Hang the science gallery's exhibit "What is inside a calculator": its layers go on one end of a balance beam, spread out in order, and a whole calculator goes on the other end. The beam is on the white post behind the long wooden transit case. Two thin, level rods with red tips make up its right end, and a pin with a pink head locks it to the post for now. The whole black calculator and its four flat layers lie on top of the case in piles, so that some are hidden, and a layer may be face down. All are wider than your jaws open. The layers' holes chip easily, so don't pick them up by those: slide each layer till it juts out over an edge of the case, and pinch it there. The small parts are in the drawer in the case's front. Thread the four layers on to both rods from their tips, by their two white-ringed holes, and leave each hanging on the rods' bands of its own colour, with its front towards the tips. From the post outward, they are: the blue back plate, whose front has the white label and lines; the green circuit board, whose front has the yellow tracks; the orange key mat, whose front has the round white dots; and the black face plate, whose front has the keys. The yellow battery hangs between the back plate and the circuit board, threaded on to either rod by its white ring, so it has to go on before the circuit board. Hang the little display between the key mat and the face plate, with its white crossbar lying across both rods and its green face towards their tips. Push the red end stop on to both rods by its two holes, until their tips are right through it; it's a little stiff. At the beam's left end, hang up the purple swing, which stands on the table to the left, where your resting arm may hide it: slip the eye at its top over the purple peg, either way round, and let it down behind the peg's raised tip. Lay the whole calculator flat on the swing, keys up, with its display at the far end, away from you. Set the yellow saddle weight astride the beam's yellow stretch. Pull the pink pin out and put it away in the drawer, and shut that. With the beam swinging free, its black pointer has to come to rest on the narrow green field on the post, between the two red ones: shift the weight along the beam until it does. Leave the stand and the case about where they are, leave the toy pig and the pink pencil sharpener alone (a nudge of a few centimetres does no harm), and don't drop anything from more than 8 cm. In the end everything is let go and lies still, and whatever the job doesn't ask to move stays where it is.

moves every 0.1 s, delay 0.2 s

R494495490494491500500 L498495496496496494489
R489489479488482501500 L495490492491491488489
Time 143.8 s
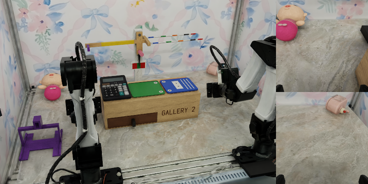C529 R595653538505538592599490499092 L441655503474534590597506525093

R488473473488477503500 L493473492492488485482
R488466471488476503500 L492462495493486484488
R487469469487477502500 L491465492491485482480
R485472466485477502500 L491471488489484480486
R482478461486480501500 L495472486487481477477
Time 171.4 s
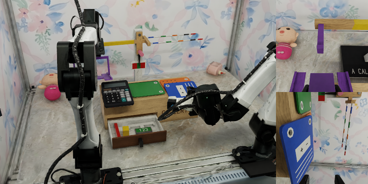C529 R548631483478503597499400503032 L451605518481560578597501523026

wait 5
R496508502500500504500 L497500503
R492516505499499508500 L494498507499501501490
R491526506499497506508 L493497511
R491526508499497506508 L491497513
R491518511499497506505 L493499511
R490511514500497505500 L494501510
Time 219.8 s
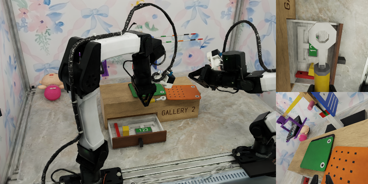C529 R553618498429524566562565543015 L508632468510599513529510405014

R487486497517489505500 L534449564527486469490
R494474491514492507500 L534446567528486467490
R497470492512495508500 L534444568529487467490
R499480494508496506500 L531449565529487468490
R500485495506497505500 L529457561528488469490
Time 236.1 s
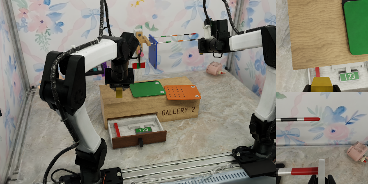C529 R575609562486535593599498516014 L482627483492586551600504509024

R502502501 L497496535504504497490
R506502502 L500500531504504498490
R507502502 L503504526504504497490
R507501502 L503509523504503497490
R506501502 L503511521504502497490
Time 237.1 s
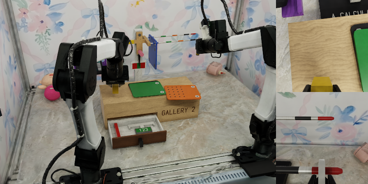C529 R571610561480535591598499521014 L477632498493585553600503509024

R503500501 L503511506
L503512504
L503512502499502498490
L503509502
L504506504
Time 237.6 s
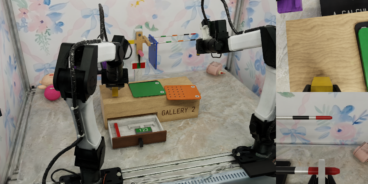C529 R572610562481536591598499521014 L477635499493585552600503509024

L504506504
L504505504
L504505504
L504505504
L503504503
L502503501
L501502500
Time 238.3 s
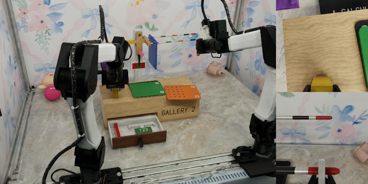C529 R572610562481536591598499521014 L477637499494585552600502508024

hold
hold
hold
hold
R496499499501501500509
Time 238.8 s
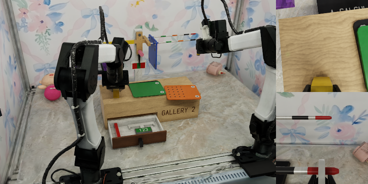C529 R572610562481536592598499520014 L478637499495585552600501507024

R492499498500503500500
R482499495
R472499494
R464500492
R463501492
R465502492
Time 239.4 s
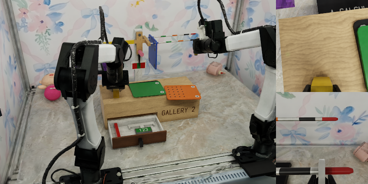C529 R567609560484535592598498518015 L478637499495585552600501507024

R467501493
R466501493
R466501493
R466502492
R467502492
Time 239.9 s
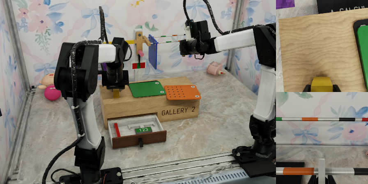C529 R552609557483535592598498519015 L478637499495585552600501507024

R467502492
R467502492
R478502494
R481502494
R483501495
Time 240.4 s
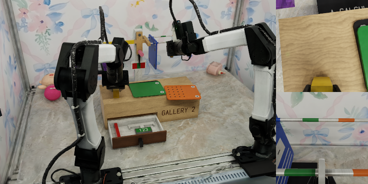C529 R538610554483535592598498519015 L478637499495585552600501507024

R481500496499501501500
R481502495
R484501495
R487501496
R487501496
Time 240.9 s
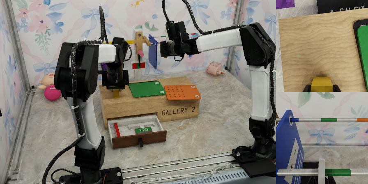C529 R531610553483535592598498519015 L478637499495585552600501507024

R489501497
R490501497500499500500
R490500497
R488500496
R488500497
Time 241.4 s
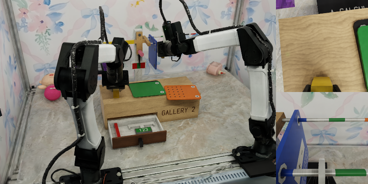C529 R528610552483535592598499519015 L478637499495585552600501507024

R491500497
R494500498
R496500498
R496500498
R496500498
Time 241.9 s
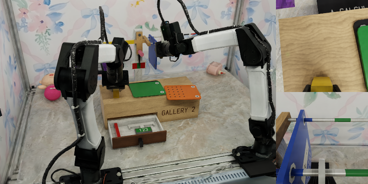C529 R526610552483535592598498519015 L478637499495585552600501507024

R496500499
R497500499
R498500499
hold
hold
R500500500500500500514 L500500500500500500525
